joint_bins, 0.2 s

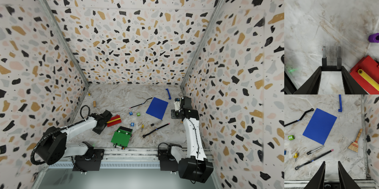R joints -10 60 60 -62 -6 -9, 244 -328 194, 48 1 -88, 1 -100 0, 30. L joints -30 75 37 -54 -20 -94, 181 268 37, 15 30 -94, 90 -43 1, 47. Camera -133 -52 872, 64 -3 -76, 0 -100 4

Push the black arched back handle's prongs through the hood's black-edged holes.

128 128 128 128 128 128 82 120 128 129 128 123 140 7
